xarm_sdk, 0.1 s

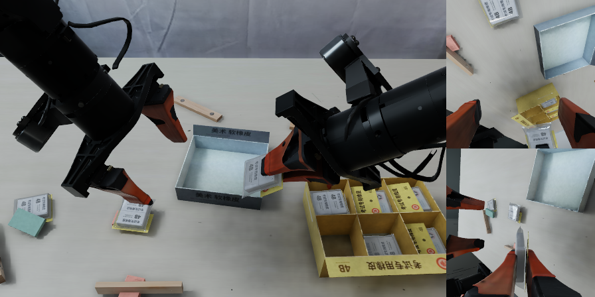R 280 -63 159, 19 73 -65, 7 -67 -74, 9. L 292 73 149, 2 -48 -88, 91 -36 22, 82. Camera -11 -12 476, 71 2 -71, 2 -100 -1
right.set_servo_cartesian([279.7, -62.8, 159.2, -131.6, -10.3, -5.5])
right.set_gripper_position(79)
left.set_servo_cartesian([292.0, 72.5, 148.8, 165.9, 25.0, 62.2])
left.set_gripper_position(697)

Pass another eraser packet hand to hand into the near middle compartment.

right.set_servo_cartesian([272.4, -86.7, 163.6, -132.5, -9.5, -4.0])
right.set_gripper_position(0)
left.set_servo_cartesian([294.4, 89.4, 138.4, 167.0, 20.1, 56.0])
left.set_gripper_position(701)
